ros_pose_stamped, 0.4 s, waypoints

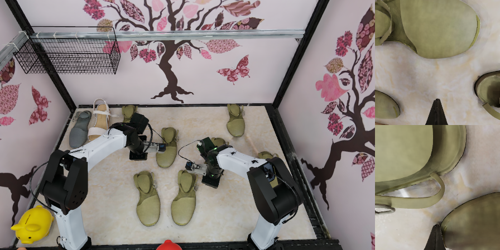R 282 -162 20, 9 5 -99, 94 -34 7, 0. L 392 126 71, 27 -12 -96, -96 1 -27, 0. Camera -124 -50 884, 64 -2 -77, -3 -100 1
right_pose: {position: {x: 0.2815, y: -0.1621, z: 0.0200}, orientation: {x: 0.818, y: 0.573, z: 0.052, w: 0.005}}
right_gripper: {position: 0.0000}
left_pose: {position: {x: 0.3925, y: 0.1257, z: 0.0711}, orientation: {x: -0.691, y: 0.708, z: -0.137, w: 0.056}}
left_gripper: {position: 0.0000}

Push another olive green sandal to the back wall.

right_pose: {position: {x: 0.3083, y: -0.1828, z: 0.0190}, orientation: {x: 0.797, y: 0.602, z: 0.046, w: 0.015}}
left_pose: {position: {x: 0.3505, y: 0.0887, z: 0.0750}, orientation: {x: -0.678, y: 0.721, z: -0.133, w: 0.039}}
